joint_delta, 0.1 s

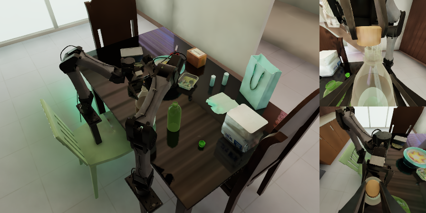R joints 28 93 118 -86 -53 -54, 218 -38 383, -13 85 -52, 99 13 -4, 29. L joints -36 82 49 35 63 -2, 213 -29 291, -17 -99 -1, -99 17 1, 74. Camera -199 -711 1038, 41 56 -72, 80 -60 0

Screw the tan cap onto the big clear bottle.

R507492501502500501486 L501510485447504502489
